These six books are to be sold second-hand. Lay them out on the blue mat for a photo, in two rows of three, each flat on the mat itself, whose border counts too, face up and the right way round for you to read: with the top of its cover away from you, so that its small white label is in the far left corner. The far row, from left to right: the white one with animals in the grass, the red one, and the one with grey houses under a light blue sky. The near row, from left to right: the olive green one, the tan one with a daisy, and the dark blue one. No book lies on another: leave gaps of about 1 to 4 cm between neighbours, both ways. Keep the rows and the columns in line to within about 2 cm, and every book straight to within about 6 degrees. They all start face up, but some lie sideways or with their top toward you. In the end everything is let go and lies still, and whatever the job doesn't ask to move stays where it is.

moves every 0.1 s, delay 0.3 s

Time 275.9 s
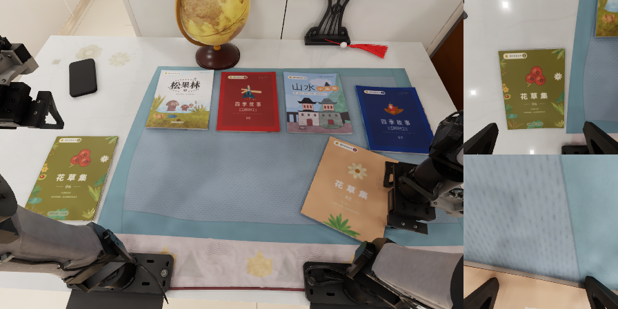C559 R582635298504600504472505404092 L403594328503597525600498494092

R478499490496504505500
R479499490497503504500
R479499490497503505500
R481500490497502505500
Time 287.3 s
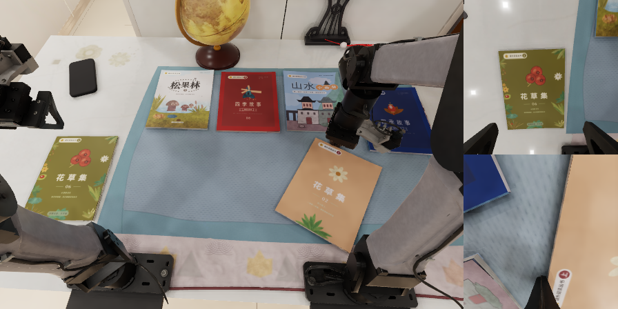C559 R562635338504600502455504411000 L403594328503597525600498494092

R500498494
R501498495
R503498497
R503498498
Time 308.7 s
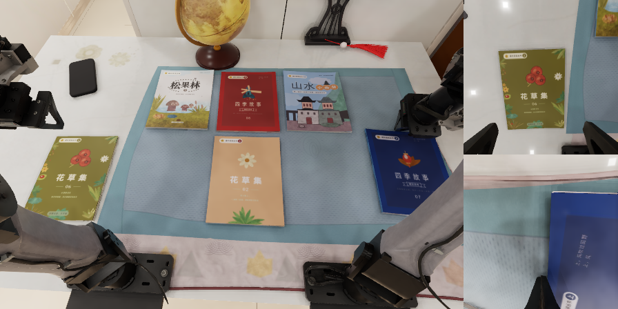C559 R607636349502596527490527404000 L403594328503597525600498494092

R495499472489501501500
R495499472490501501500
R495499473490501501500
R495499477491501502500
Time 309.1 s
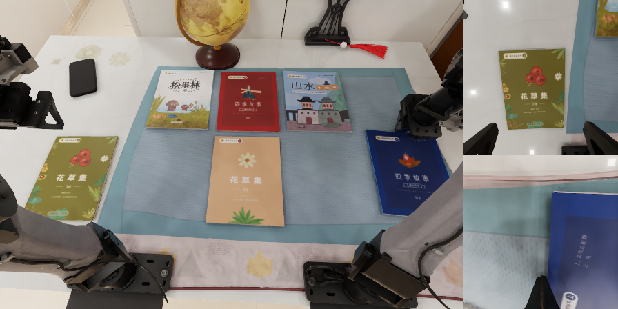C559 R607636349502596527490527404000 L403594328503597525600498494092

R495499485494500502500
R495498492496500502500
R496499496
R497498500
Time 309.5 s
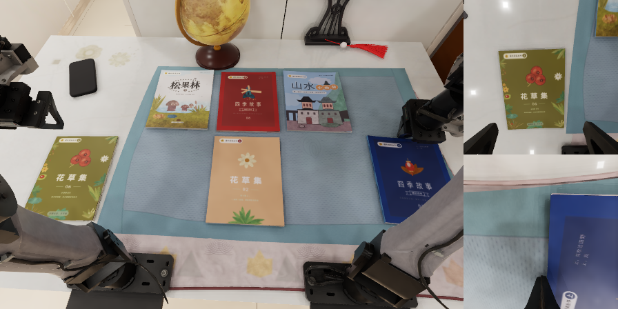C559 R607636343503598520489520403000 L403594328503597525600498494092

R498498502
R499498503
R500498504
R500498505
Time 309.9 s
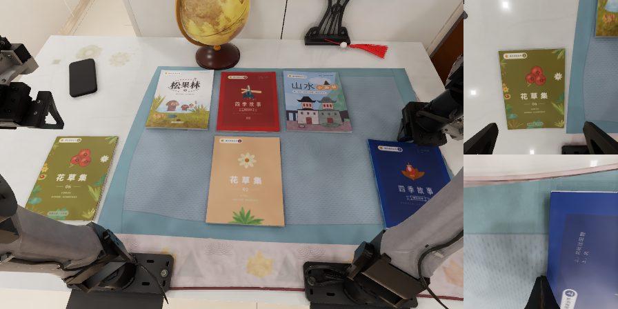C559 R606636341502599517489517402000 L403594328503597525600498494092

R500498505
R500498505
R500498505
R500498505
R501498505
R501498505
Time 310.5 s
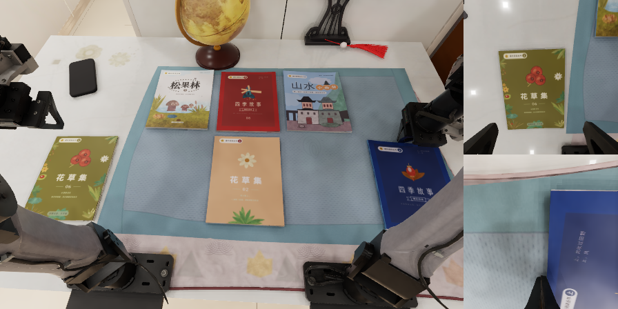C559 R606636341501599516489516402000 L403594328503597525600498494092

R502494507
R502489509
R504479507
R506472503
R512471488500501499514
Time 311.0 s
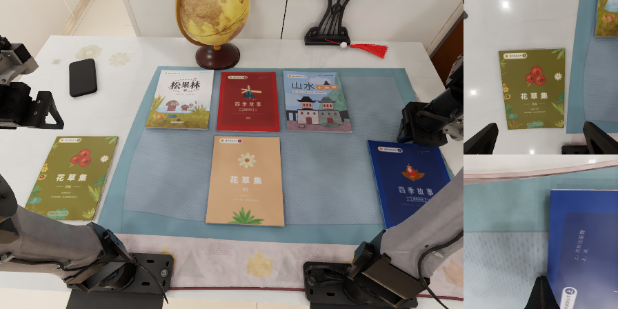C559 R606634341501599516489516402000 L403594328503597525600498494092

R518470475499501499507
R530477454498501497540
R539484441497501496540
R540493435494499496540
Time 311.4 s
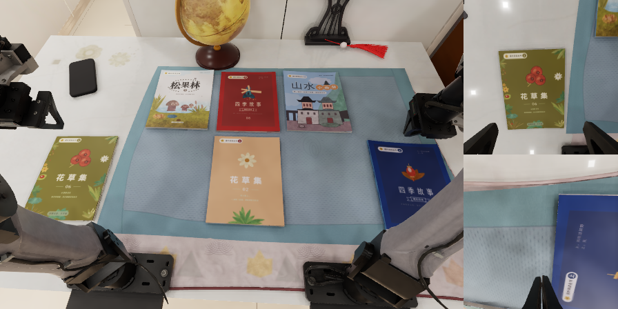C559 R608628340501599515487515402009 L403594328503597525600498494092

R537502432490497497540
R529510443489495499536
R522514452489495500518
R512520469490495502500
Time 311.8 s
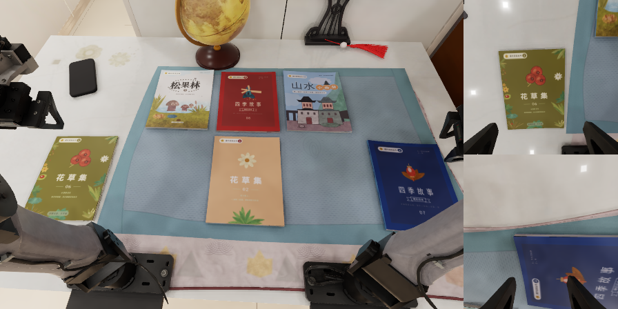C559 R620623324504599513482514403065 L403594328503597525600498494092

R506526480491495504500
R502531488492496505500
R502530491494497504500
R503525493495498501500
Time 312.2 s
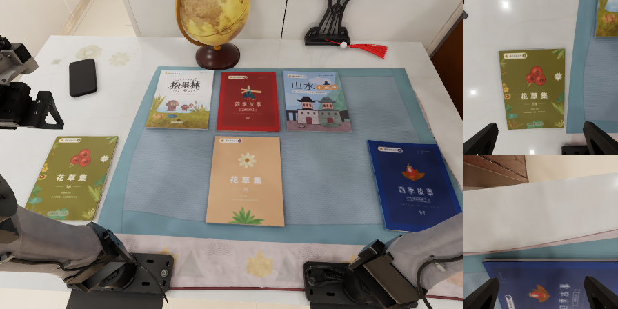C559 R627624311503600506483506402091 L403594328503597525600498494092

R504522494497499500500
R504520494497499499500
R505519495
R506517496
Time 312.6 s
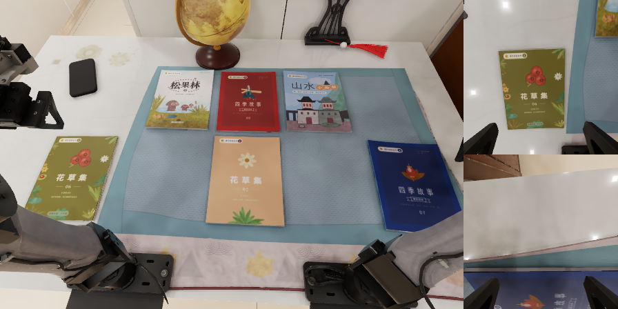C559 R627629310499600502485502401091 L403594328503597525600498494092

R507516497
R507516497
R506513497
R505507498
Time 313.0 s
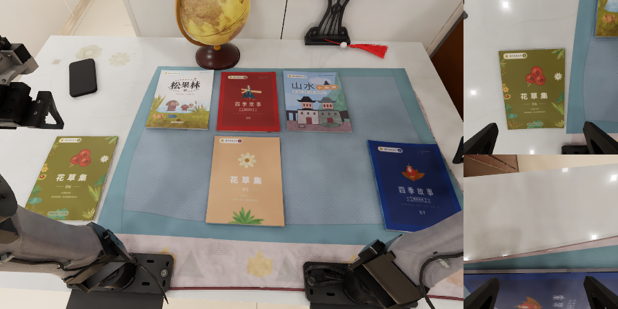C559 R626630309498600502485501401091 L403594328503597525600498494092

R504502500
R502500501
hold
hold
